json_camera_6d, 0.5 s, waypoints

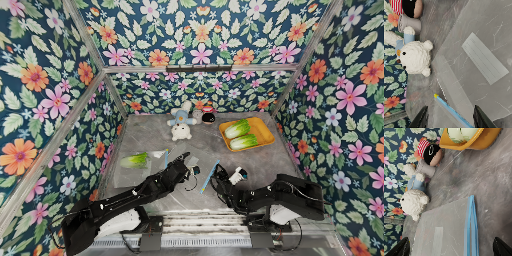R 162 232 850, -10 -54 84, 53 69 50, 83. L -59 193 810, 20 -23 95, 20 96 19, 48. Camera 890, -1 -64 -77
{"right": {"position": [0.162, 0.232, 0.850], "rotation": [0.844, -0.492, -0.213, 0.527, 0.686, 0.501], "gripper": 0.083}, "left": {"position": [-0.059, 0.193, 0.810], "rotation": [0.958, -0.154, -0.242, 0.201, 0.962, 0.187], "gripper": 0.048}}

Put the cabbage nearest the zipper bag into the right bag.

{"right": {"position": [0.207, 0.157, 0.850], "rotation": [0.373, -0.894, -0.247, 0.797, 0.173, 0.578], "gripper": 0.084}, "left": {"position": [-0.059, 0.193, 0.810], "rotation": [0.958, -0.154, -0.242, 0.203, 0.961, 0.188], "gripper": 0.048}}
